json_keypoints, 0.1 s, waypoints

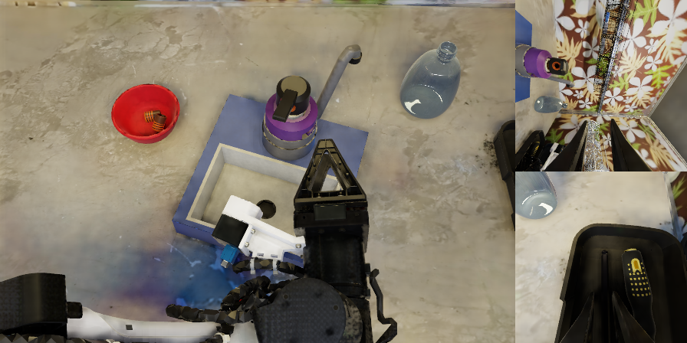R 359 -428 21, 64 6 -77, 10 -100 1, 23. L 259 -72 257, 100 0 9, -9 17 98, 30. Camera 4 0 696, 48 0 -88, 0 -100 0
{"right": {"points": [282.3, -434.9, 112.9, 357.1, -406.7, 20.9, 361.2, -449.6, 21.1]}, "left": {"points": [139.0, -72.6, 246.3, 256.4, -68.1, 281.1, 260.7, -76.6, 232.4]}}

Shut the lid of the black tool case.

{"right": {"points": [252.8, -438.8, 144.8, 327.8, -410.1, 52.9, 332.0, -454.1, 53.3]}, "left": {"points": [138.5, -72.1, 247.4, 256.0, -67.6, 282.0, 260.1, -76.1, 232.5]}}
